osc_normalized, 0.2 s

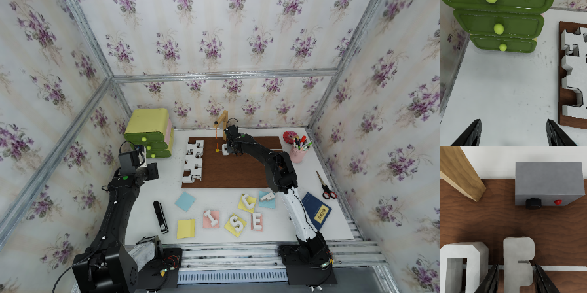R 553 -53 37, 57 -1 -83, -1 -100 0, 35. L 323 361 186, 70 10 -71, 14 -99 0, 68. Camera -124 35 866, 64 0 -77, -2 -100 -2

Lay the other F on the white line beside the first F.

[-0.008, -0.006, 0.126, -0.002, 0.004, 0.000, 0.25, 0.000, 0.000, 0.000, 0.000, 0.000, 0.000, -0.42]
